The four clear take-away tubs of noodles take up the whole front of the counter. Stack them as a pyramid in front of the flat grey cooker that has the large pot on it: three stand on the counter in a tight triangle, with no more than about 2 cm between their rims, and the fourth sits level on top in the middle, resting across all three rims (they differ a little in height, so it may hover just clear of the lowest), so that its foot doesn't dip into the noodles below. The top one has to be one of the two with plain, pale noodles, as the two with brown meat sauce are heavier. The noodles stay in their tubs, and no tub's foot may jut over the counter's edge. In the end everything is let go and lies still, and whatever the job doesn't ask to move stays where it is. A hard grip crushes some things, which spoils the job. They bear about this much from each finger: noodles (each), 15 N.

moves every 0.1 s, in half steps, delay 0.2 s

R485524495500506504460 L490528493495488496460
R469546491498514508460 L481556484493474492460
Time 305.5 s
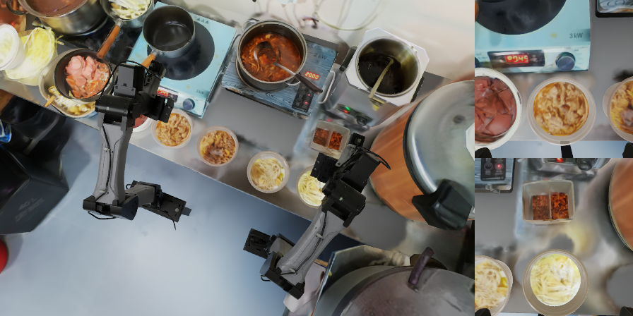C579 R576742293519588544592500461092 L446745341516589542593500463092

R443580484498530519466 L473580478490454484466
R428588479502548523486 L466574479493436479486
R429592477505564527493 L466566488496426476492
R434592479506574529500 L468564493494420475500
R439592484507580532500 L468566493494420475500
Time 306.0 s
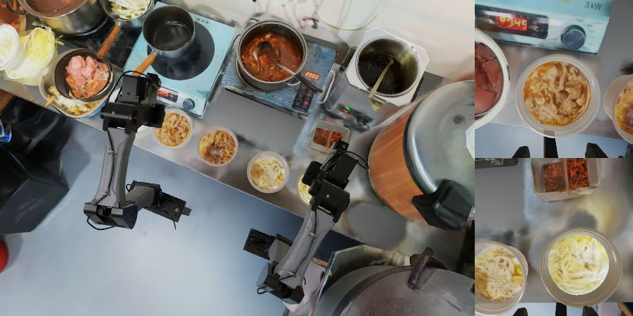C579 R565759290511593536588508453040 L442761335513593533598492484040

R438598486506584534500 L468568493493418474500
R440592486506576529500 L465574490494420475500
R444586491506568525500 L466580488494422475500
R460564496508552515500 L471570491498440481500
R471546499509540509500 L479554497502458486500
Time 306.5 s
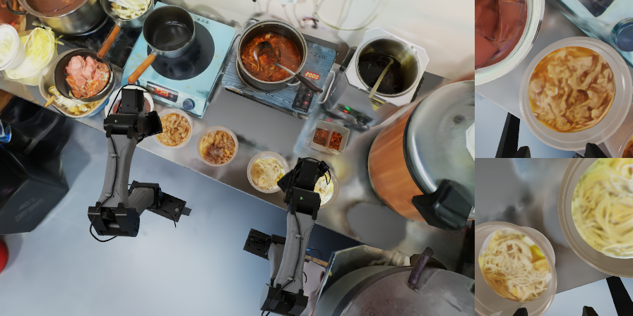C579 R548782283504596528561520423040 L435779331510596527592481533039

R489520504511528501500 L489522508510478489500
R499502506510520498500 L497502512512488493500
R508492506508514497500 L500488513512494494500
R508492502506510496500 L502488510509496495500
R508494497504506495500 L502490505506498496500
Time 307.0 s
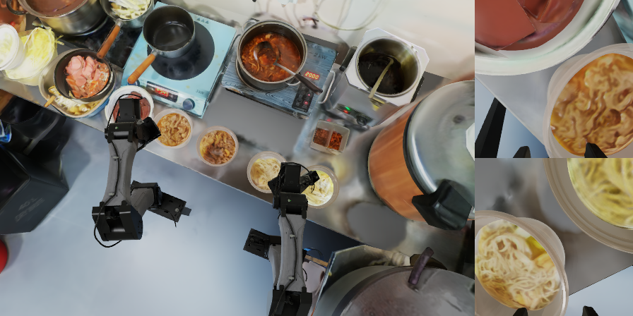C579 R542791283502596529545525414040 L432789329509596527582478553039

R509494495503506495500 L503492504504498495500
R507498495 L502492501
R504500495 L502494501
R502502496
hold
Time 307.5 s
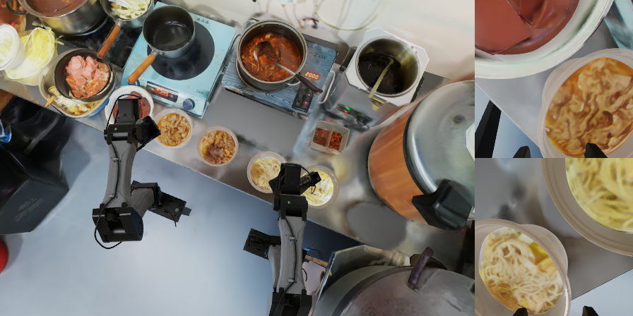C579 R543790283505595531543526413040 L432788330510595530581475553039

hold
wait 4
R495524497 L497522501
R491546496 L497544501
R489556499 L498560499
R491548509 L498560499
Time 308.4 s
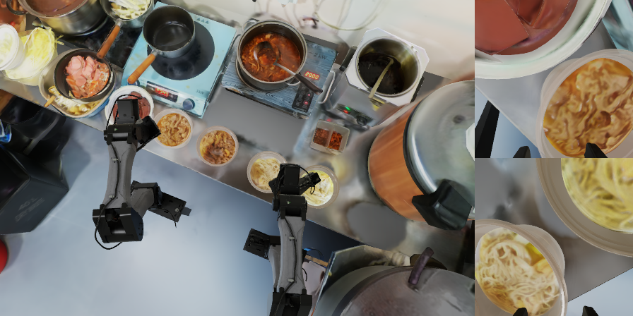C579 R543793282505595529543524413040 L432789330510595530580474554039

R495532520509502500500 L498546508
R497522521511504501500 L497536510
R500510522509504500500 L499522511
R500502518509502500500 L499516506
R501498516506502501500 L501512503
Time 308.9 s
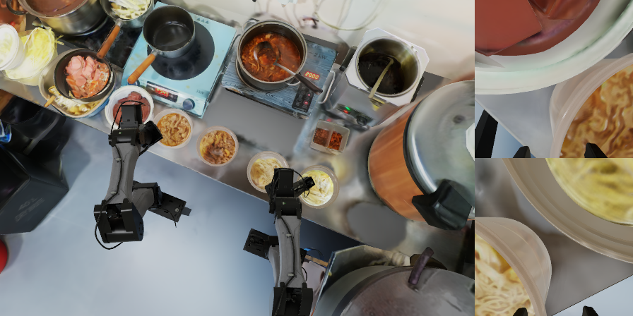C579 R541802280505596527543523413040 L432798329510595530580475554039

R501498512 L501512498
R502498510 L502514496
R502498510 L500514496
R501498507 L502512496
R499500506 L501508498
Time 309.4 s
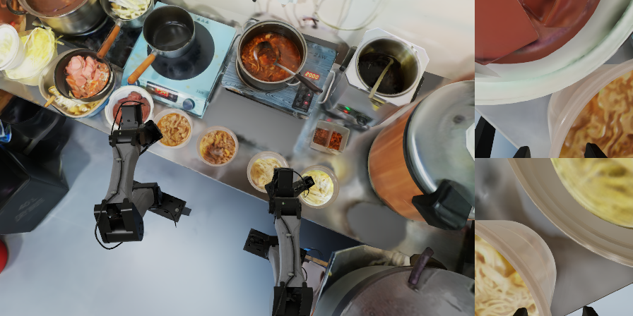C579 R541802281505595530543525413040 L431799330510594531580474554039

L500504500
hold
hold
hold
hold
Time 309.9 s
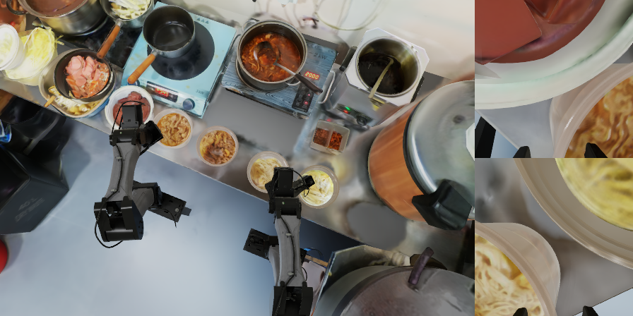C579 R541802282505595531542526413040 L431800330510595530580474554039

hold
R500498500500500500461 L501500498499502502461
R500498500500500500461 L501500498499502502461
R500498500500500500483 L501500498500502500484
R501500498498500499493 L497500496499498502493
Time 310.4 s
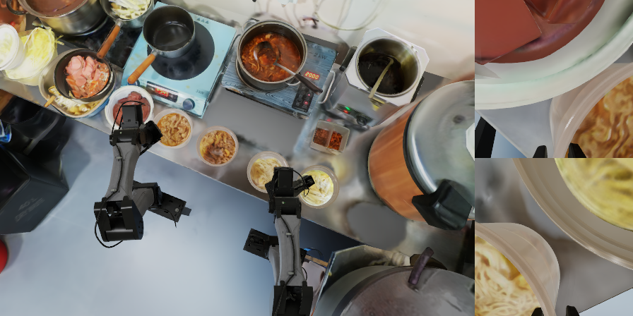C579 R541802282505595531542526413013 L432800330511595530580474553012

R501500498500500500493 L497500496499498502493
R501500498500500500493 L497500496499498502493
R501478498 L499476497
R498456499 L499450497
R474430507 L499402497
R451410519 L499356502
R433436532511500501493 L516318517510508498493
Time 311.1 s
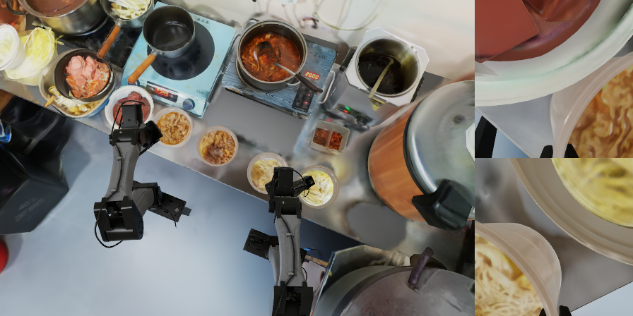C579 R541801281505596528542523412008 L431799328510596528581476554008

R431470538513506504494 L531300528514516494493
R457510528512510503494 L574326527511528492493
R480524528513512502494 L614356522506540492493
R496526531517512502494 L654410517503550490493
R500524531518510500494 L668444519502550487493
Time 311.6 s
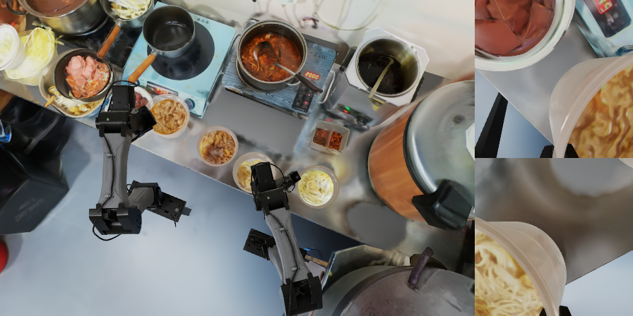C579 R529797281504597524547520414008 L435769332509596528585478547008

R499520530517506502494 L670464529504546487493
R501520521512504499494 L671464541509546486493
R502516514508502497494 L678456550515546483493
R505512509 L685450554517546479493
R505510504 L690450557518544476493
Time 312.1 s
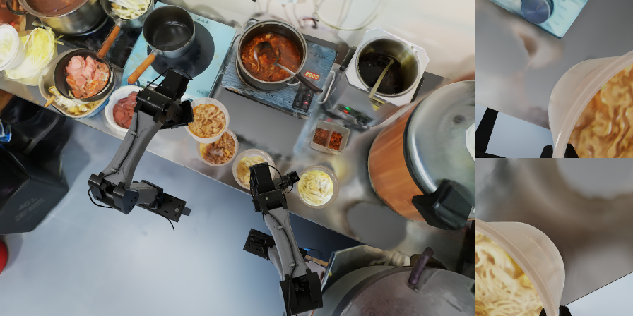C579 R528801285503595530543526413008 L466767334516598514598482512008

R505508503 L694450554518544473493
R505508503 L670486544515536474493
R504508500 L645518535513530473493
R504506500 L591562519510520476493
R505506498 L557592516510512476493
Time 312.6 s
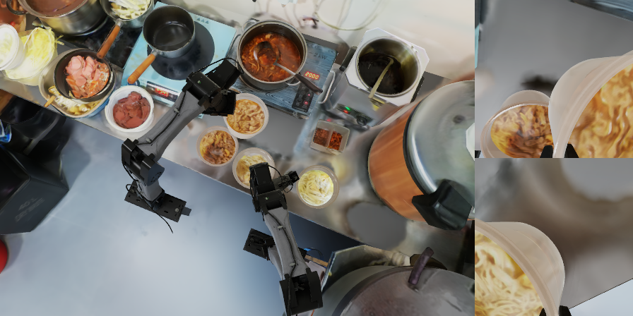C579 R528801286503595532542528414008 L497769342520597510597481486008

R506506496 L536594513510508476493
R504504495 L532568517515508474493
R505504494 L539528521518508471493
R505504494 L542508523518508471493
R505504494 L541502522515506474493
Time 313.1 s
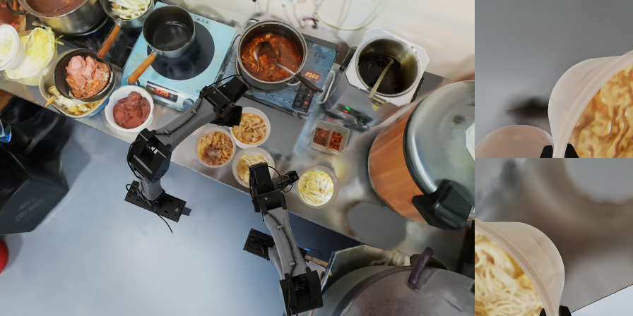C579 R528802286504594533543529414008 L499795341519598505597482483008

R505504494 L535506519512504479493
R504502495 L527508513508504484493
R504502497 L520512510506502487493
R504502497 L513508504504502491493
R504502497 L511506501501502494493
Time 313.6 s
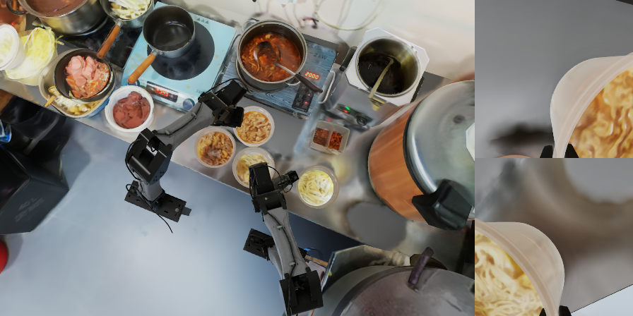C579 R528802286504594533543529414008 L503800343529595512594474479008

R504502497 L509504500
R504502497 L509504500
R504502497 L509504500
L509504500
L509504500
L509504500
L509504500
L509504500
L509504500
L509504500
L509504500
R501500498500500500532 L509504500500502496532
R501500498500500500532 L509504500500502496532
R495496502501498503523 L506504501499502497523
R484488510505498509500 L505498503
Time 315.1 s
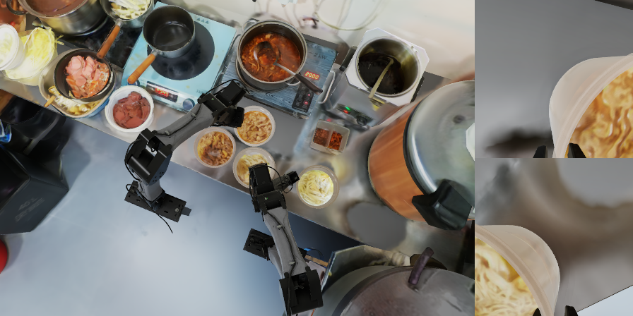C579 R530803285507595531543526413027 L504801343531594512594472478027

R483488512504498511500 L504498502
R483488512504498511500 L503498504
R485458508504498511500 L498472504
R488428506505498509500 L496446505
R534408490505500507500 L465414508
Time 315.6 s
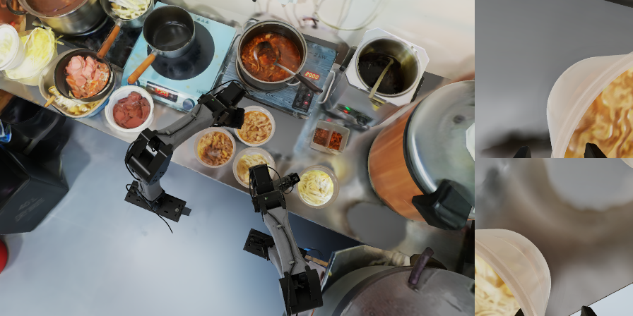C579 R530803284508595530543524413038 L504801343532594512593471478039

R582408469502502505500 L430398506
R628434446496504503500 L384404502
R639458438493494501500 L360408496
R638480440492486503500 L363422489
R634486449496478503500 L374442481499506502500
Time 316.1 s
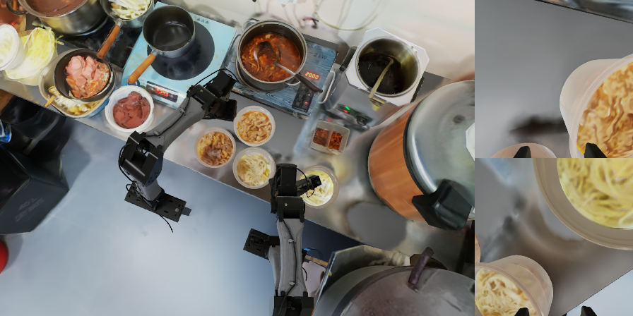C579 R547789282511594533531528409038 L495790348532594513593471480039

R619490466501472503500 L400462472494508504500
R608494479505468503500 L423474467494510504500
R583498494508468502500 L454482467492510503500
R565494503512472499500 L474484467495508502500
R540484515514476494500 L485484471497506501500
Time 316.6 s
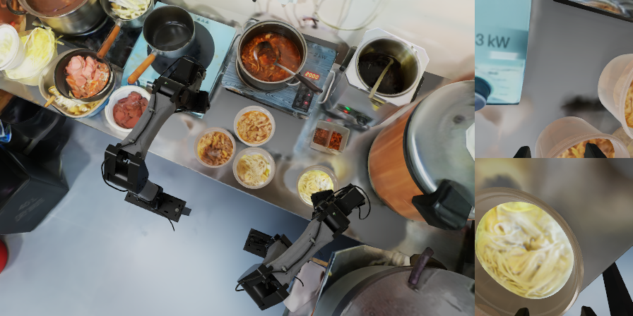C579 R576789268509597524524521405038 L475781350532594514594471480039

R524482523515480492500 L490482475
R515484525514484494500 L489482477
R513486524514490494500 L489482477
R514486522512494494500 L490486480
R514486522512494494500 L492494485
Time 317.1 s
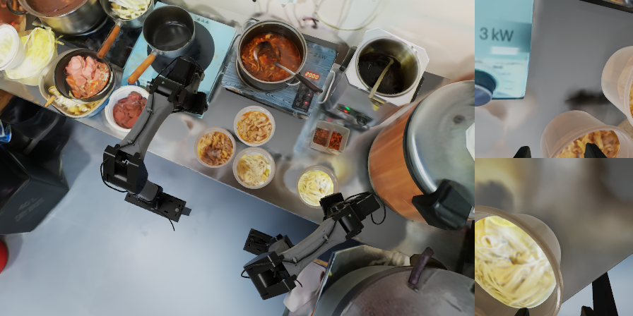C579 R581790267506597525532522408038 L474780349532594513593471477039

R511486519511496496500 L495504491
R507490512508498497500 L497506496
R504496506 L499504502
hold
hold
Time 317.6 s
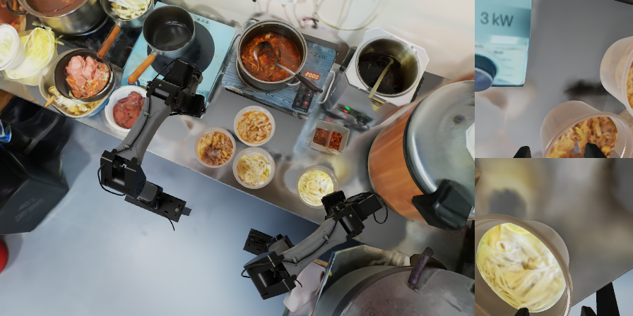C579 R582788269507595530535526410038 L473779346532594512593471477039

hold
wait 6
R499526497
R497550496
R494568495
R490574493
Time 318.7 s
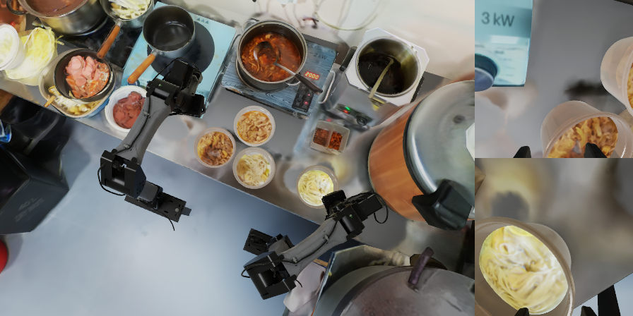C579 R583789270508595531535526410038 L472779346532594512593471477039

R495558497
R498546499
R498532499
R496524498
R495518496
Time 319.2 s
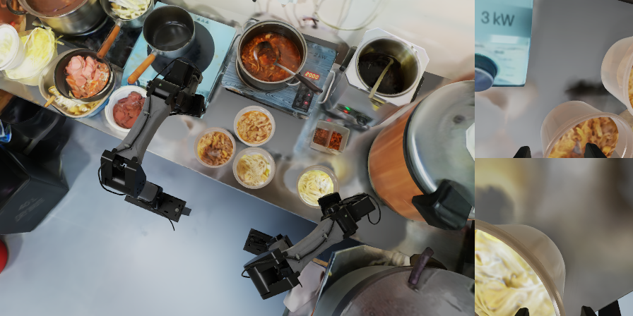C579 R582798269508595531535526410038 L472779346532594511593471478039

R492518494
R490520493
R488520492496500505500
R490516493
R494510495
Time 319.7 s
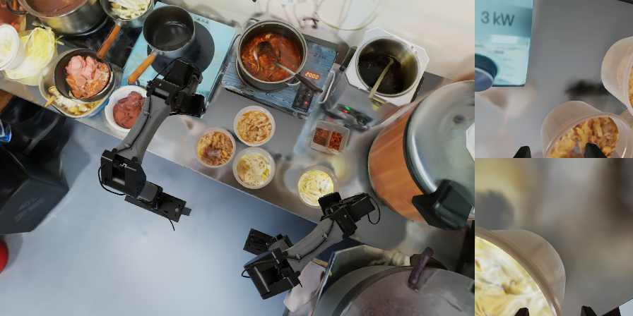C579 R583799270509595531535527410038 L472779346532594511593471478039

R496504498
hold
hold
hold
R501500498500500500462
R501500498500500500462
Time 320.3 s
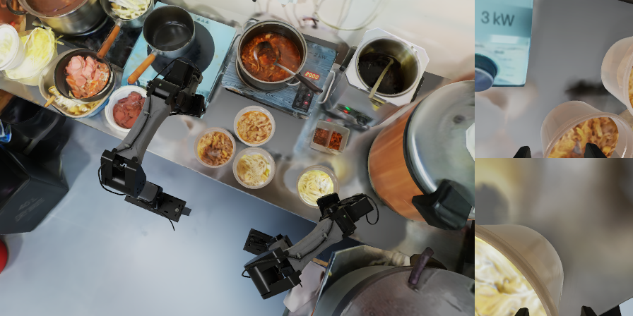C579 R582801269507595530535526410038 L472779346532594511593471478039

R501500498500500500484
R498500499499500502493
R498502499499500502493
R498500499499500502493
R498472499
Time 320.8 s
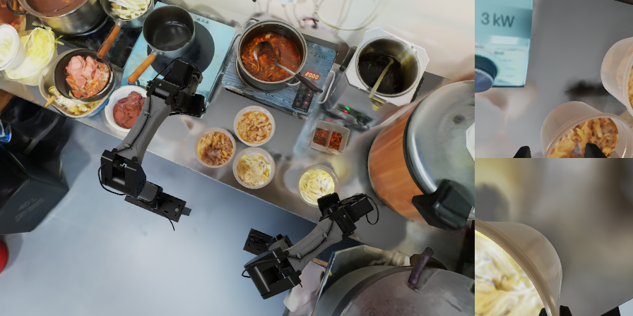C579 R582801269507595531535526410008 L473779346532594512593471477039

R498444499499496502493
R474402516502492501493
R450366538505486498493
R423352563511482496493
R398354568514486498493
R404380551513496502493
R423402536509506504493
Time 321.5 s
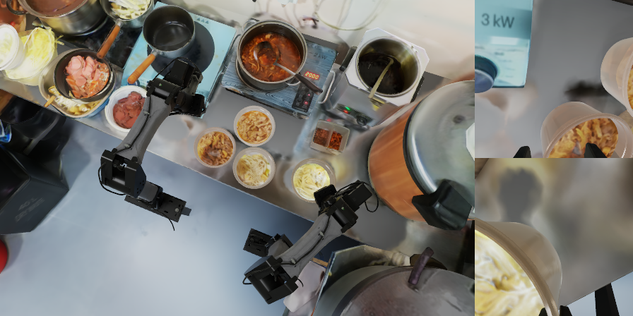C579 R574786275504596528545523414008 L473779346532594512593471477039

R459432516508514502493
R487448509510514498493
R501460507511512496493
R504462511513508495493
R504460515516506494493
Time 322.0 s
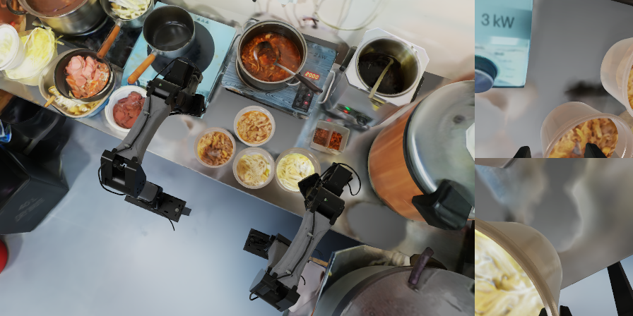C579 R562776279501597526546523414008 L473779346532594512593471477039

R505458518518504495493
R503462517516502494493
R500472513513500495493
R498486508509500500493
R497494505
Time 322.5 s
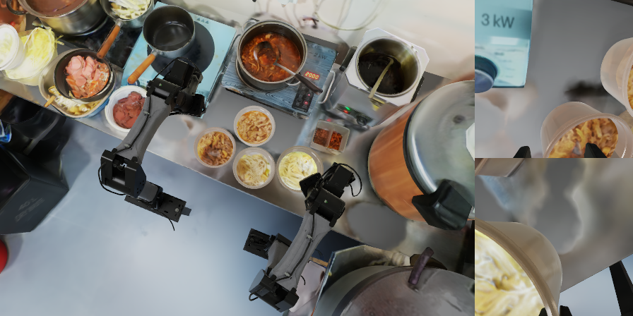C579 R563772280503596529544525413008 L473779346532594512593471477039

R499498506
R499498506
R499498506
R499498506
R499498506
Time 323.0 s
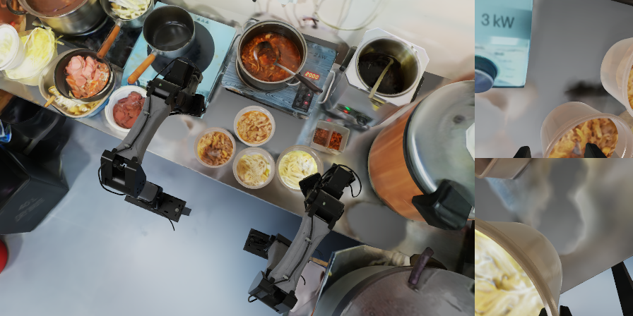C579 R562771280504595531544526414008 L473779346532594512593471477039

R500498504
R503498504
R503500504
hold
hold
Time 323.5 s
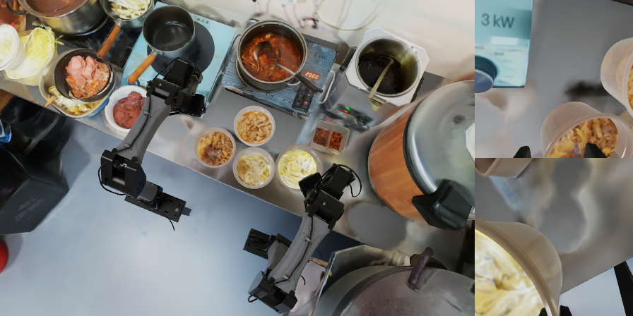C579 R562771281503595532544527414008 L473779346532594512593471477039

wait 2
R480502513500496500493
R458502526500494500493
R422502547500488500493
R402502559500488500493
R391504569501488498493
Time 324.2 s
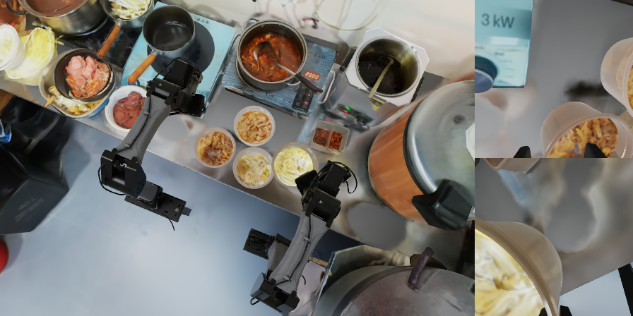C579 R557771284500594533548529417008 L473779346532594512593471477039

R391504578502490496493
R397504584504494495493
R403502586505498494493
R428512576506504492493
R447524563506510492493
